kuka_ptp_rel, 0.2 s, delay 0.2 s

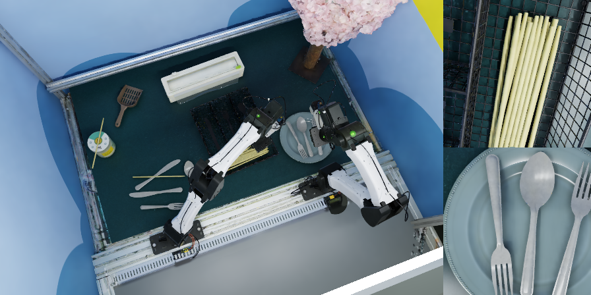R joints 7 47 58 -78 3 7, 164 -293 189, 39 0 -92, 0 -100 0, 22. L joints -60 129 127 -84 0 13, 220 -85 128, 3 -6 -100, -96 -26 -1, 4. Camera -124 168 1364, 28 -10 -95, -33 -94 0

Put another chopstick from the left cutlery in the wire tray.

R: GRIP(23.1)
L: PTP_REL {A1 -0.10, A2 -1.25, A3 -10.01, A4 8.52, A5 0.16, A6 0.26}
L: GRIP(0.0)
